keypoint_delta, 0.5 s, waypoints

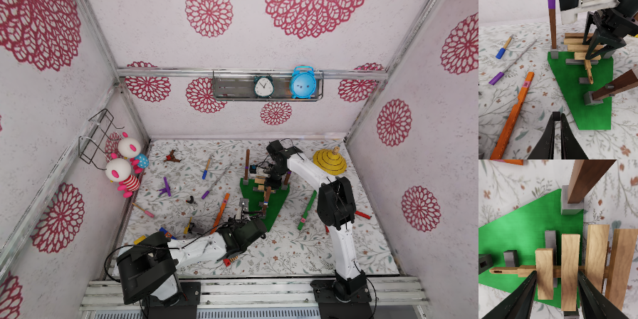R 145 851 523, -27 96 5, 16 -1 99, 57. L 29 816 350, 10 61 79, 99 1 -14, 10. Camera 909, 1 79 62, 100 -2 0

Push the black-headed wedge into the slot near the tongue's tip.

R497508499506499534491501454 L500500500490500501510500499
